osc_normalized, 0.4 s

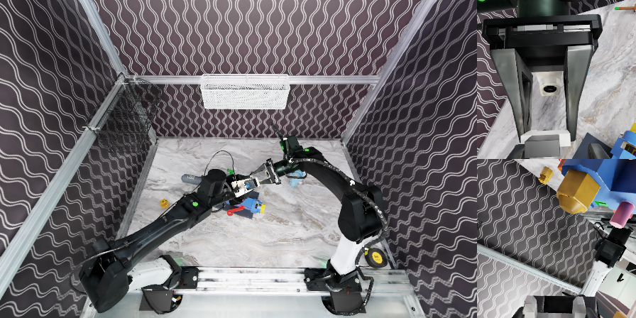R 313 -12 232, -20 91 -37, -79 -37 -49, 35. L 280 14 249, 55 -74 -39, -80 -35 -48, 42. Camera -104 45 890, 62 1 -79, 1 -100 0

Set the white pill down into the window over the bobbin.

[0.001, 0.000, -0.002, 0.000, 0.000, 0.000, 1.00, 0.001, 0.001, -0.001, 0.001, -0.002, 0.004, 0.09]
